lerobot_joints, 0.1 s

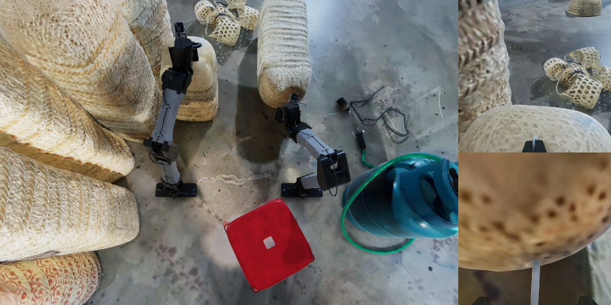R joints 19 80 44 -7 17 23, 378 -234 126, 76 -5 -64, -16 -98 -10, 64. L joints -17 104 127 -41 -24 -7, 505 228 453, 95 14 -28, 14 -99 -1, 4. Camera -218 49 1237, 32 0 -95, 0 -100 0
{"right_j1.pos": 18.9, "right_j2.pos": 80.1, "right_j3.pos": 44.4, "right_j4.pos": -6.6, "right_j5.pos": 17.3, "right_j6.pos": 23.0, "right_grip.pos": 70, "left_j1.pos": -16.8, "left_j2.pos": 104.4, "left_j3.pos": 127.1, "left_j4.pos": -40.5, "left_j5.pos": -24.0, "left_j6.pos": -7.0, "left_grip.pos": 4}

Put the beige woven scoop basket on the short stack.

{"right_j1.pos": 18.6, "right_j2.pos": 80.6, "right_j3.pos": 45.7, "right_j4.pos": -6.3, "right_j5.pos": 18.6, "right_j6.pos": 24.9, "right_grip.pos": 70, "left_j1.pos": -16.8, "left_j2.pos": 104.4, "left_j3.pos": 127.1, "left_j4.pos": -40.6, "left_j5.pos": -24.0, "left_j6.pos": -7.0, "left_grip.pos": 0}
